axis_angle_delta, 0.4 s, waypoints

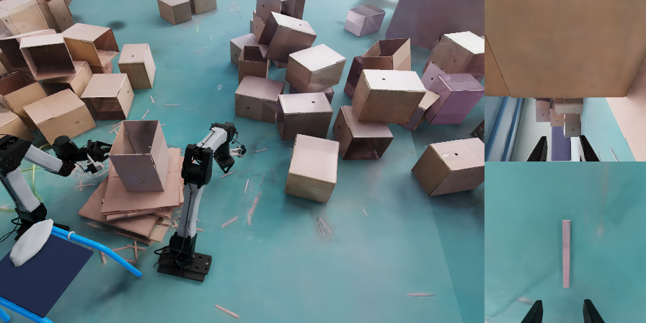R 446 -354 52, -1 1 -100, -75 -66 0, 36. L 358 131 172, 44 -90 0, 0 0 -100, 28. Camera -362 -605 1079, 64 13 -76, 20 -98 1

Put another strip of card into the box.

right position: 0.2 -0.2 -4.3; rotation: -0.11 -0.85 0.51 0.1; gripper: 3.6
left position: 0.0 0.0 0.0; rotation: 0.00 -0.28 -0.96 0.1; gripper: 2.8
